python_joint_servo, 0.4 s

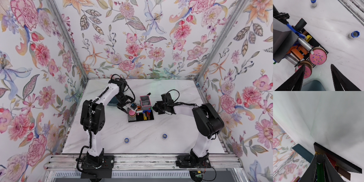R joints 23 107 56 -2 -16 105, 382 -87 41, 42 48 -77, -85 -10 -52, 16. L joints -19 112 96 -76 28 113, 314 115 140, -18 -42 -89, -76 63 -14, 66. Camera -124 71 882, 63 -1 -77, 0 -100 1
right.servo_j([0.406, 1.863, 0.973, -0.037, -0.280, 1.824])
right.gripper.move(0.016)
left.servo_j([-0.328, 1.954, 1.675, -1.334, 0.480, 1.976])
left.gripper.move(0.066)

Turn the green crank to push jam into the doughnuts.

right.servo_j([0.423, 1.820, 0.900, -0.024, -0.264, 1.849])
right.gripper.move(0.011)
left.gripper.move(0.067)
